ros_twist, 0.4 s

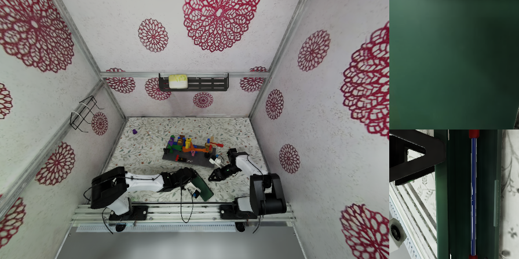R 158 -164 96, -18 75 -64, 39 -54 -74, 40. L 182 -52 48, 40 -53 -75, -44 60 -67, 69. Camera -118 -61 887, 64 -1 -77, -1 -100 0

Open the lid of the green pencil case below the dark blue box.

right_twist: {linear: {x: -0.006, y: 0.040, z: -0.033}, angular: {x: 0.00, y: -0.03, z: -0.01}}
right_gripper: {position: 0.040}
left_twist: {linear: {x: 0.001, y: -0.001, z: 0.000}, angular: {x: 0.00, y: 0.00, z: 0.00}}
left_gripper: {position: 0.058}
